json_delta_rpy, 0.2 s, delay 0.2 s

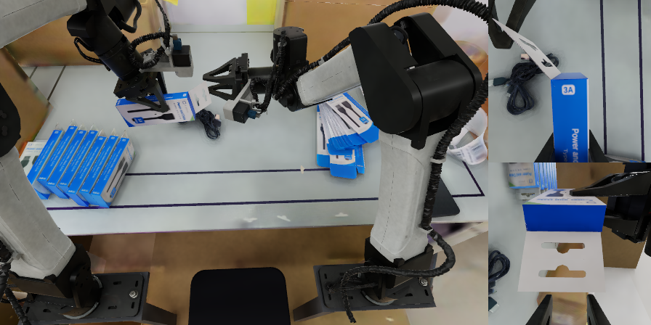R 402 41 151, 7 99 -11, 4 11 99, 31. L 340 135 155, -4 -42 -91, -100 0 4, 22. Camera -75 -8 554, 55 -4 -83, -4 -100 2

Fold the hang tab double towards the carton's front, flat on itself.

{"right": {"position": {"x": 1.2, "y": -1.1, "z": 0.5}, "rotation": {"roll": 0.1, "pitch": -0.1, "yaw": -0.2}, "grip": 0.31}, "left": {"grip": 0.21}}
